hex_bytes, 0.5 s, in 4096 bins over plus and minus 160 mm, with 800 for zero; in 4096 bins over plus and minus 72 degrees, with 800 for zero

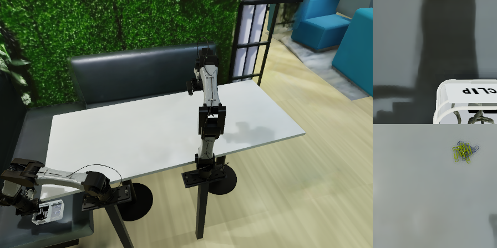R 65 662 932, -11 89 44, 97 1 22, 92. L -825 1223 609, -1 99 17, 96 -4 27, 30. Camera 963, 0 68 73, 100 0 0

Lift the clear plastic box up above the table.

800800800800800800000801800804800800800ADC
